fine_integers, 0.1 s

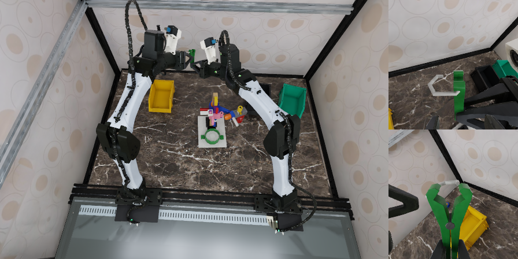R 494 87 322, 48 82 -30, 70 -57 -44, 12. L 485 119 369, 67 -57 -48, -46 -82 34, 46. Camera -156 48 978, 46 3 -89, 5 -100 0
49445,8735,32175,-19536,-5651,-10827,1188,48481,11910,36943,22885,-3516,11740,4561

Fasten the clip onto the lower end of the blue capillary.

49467,8719,32162,-19548,-5636,-10834,0,49293,11481,36514,22955,-3343,11815,2274
